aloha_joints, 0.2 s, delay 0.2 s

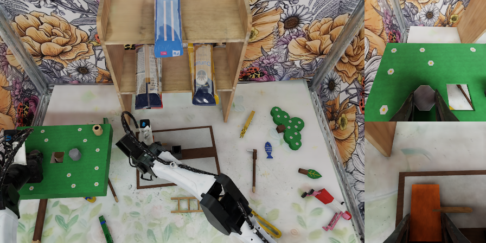R joints 52 152 132 -41 27 40, 442 122 20, 63 4 -78, 6 -100 0, 48. L joints 31 68 53 -26 23 19, 330 425 202, 79 2 -61, 3 -100 0, 28. Camera -8 14 926, 53 -2 -85, -2 -100 1
[0.542, 1.189, 0.924, -0.461, 0.396, 0.335, 0.30, 0.899, 2.652, 2.304, -0.721, 0.467, 0.701, 0.52]

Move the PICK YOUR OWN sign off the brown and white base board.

[0.542, 1.189, 0.924, -0.461, 0.396, 0.335, 0.00, 0.899, 2.646, 2.294, -0.721, 0.467, 0.700, 0.46]
